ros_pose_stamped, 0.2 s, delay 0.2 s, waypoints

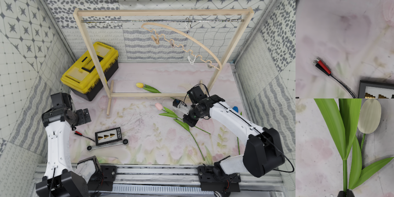R 249 -151 100, 9 28 -96, 82 -56 -9, 3. L 222 391 159, 35 14 -93, 36 -93 0, 92. Camera -99 32 921, 51 2 -86, 1 -100 -1
right_pose: {position: {x: 0.2488, y: -0.1514, z: 0.1003}, orientation: {x: -0.878, y: -0.455, z: -0.105, w: 0.104}}
right_gripper: {position: 0.0032}
left_pose: {position: {x: 0.2221, y: 0.3906, z: 0.1592}, orientation: {x: -0.965, y: -0.180, z: -0.186, w: 0.037}}
left_gripper: {position: 0.0922}

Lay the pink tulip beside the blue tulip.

right_pose: {position: {x: 0.2458, y: -0.2136, z: 0.0976}, orientation: {x: -0.951, y: -0.250, z: -0.169, w: 0.061}}
right_gripper: {position: 0.0000}
left_pose: {position: {x: 0.2225, y: 0.3897, z: 0.1593}, orientation: {x: -0.965, y: -0.179, z: -0.187, w: 0.037}}
